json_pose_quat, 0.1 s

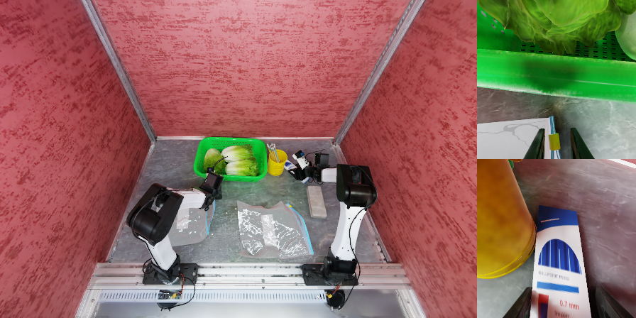R 514 -261 13, 61 51 -60, 63 -77 -1, 58. L 368 176 27, 62 2 -79, 4 -100 0, 25. Camera -120 49 882, 63 0 -78, 0 -100 1
{"right": {"position": [0.514, -0.261, 0.013], "rotation": [0.153, -0.844, -0.300, -0.418], "gripper": 0.058}, "left": {"position": [0.368, 0.176, 0.027], "rotation": [0.006, -0.945, -0.017, -0.328], "gripper": 0.025}}

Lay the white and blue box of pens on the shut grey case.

{"right": {"gripper": 0.018}, "left": {"rotation": [0.006, -0.945, -0.016, -0.328], "gripper": 0.000}}
